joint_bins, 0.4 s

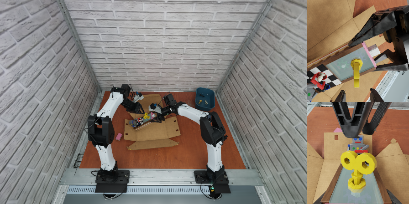R joints 32 119 90 -24 -49 -46, 358 70 138, -7 85 -53, 100 8 -1, 68. L joints -8 109 99 -75 39 14, 358 138 192, -3 -64 -77, -41 -69 59, 29. Camera -124 64 901, 63 -1 -78, 0 -100 1

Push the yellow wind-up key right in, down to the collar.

128 128 129 128 128 128 156 128 128 128 128 128 128 78
